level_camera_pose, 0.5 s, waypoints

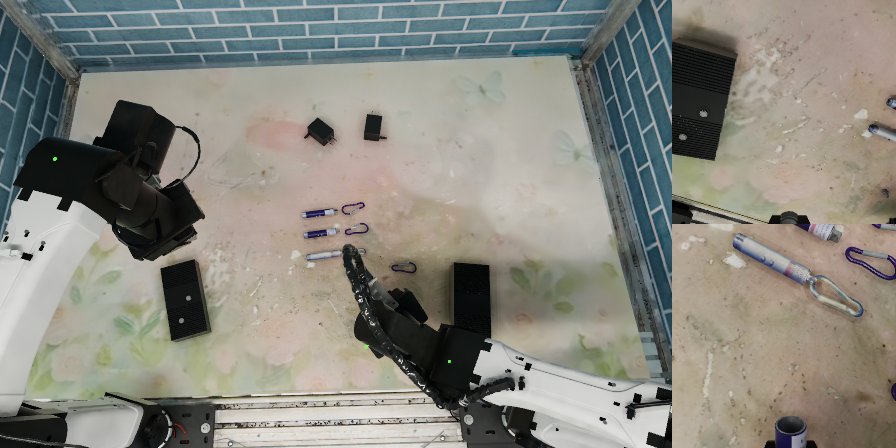R 48 767 140, -34 77 55, 79 -8 61, 12. L -228 625 213, 12 99 7, 82 -13 55, 7. Camera 828, -1 94 34, 100 2 0
R512692285466577555579492561012 L443656303512599507582487555007

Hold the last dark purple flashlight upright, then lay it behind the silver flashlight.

R497674297444529578576482562000 L473646303527596501578477558000
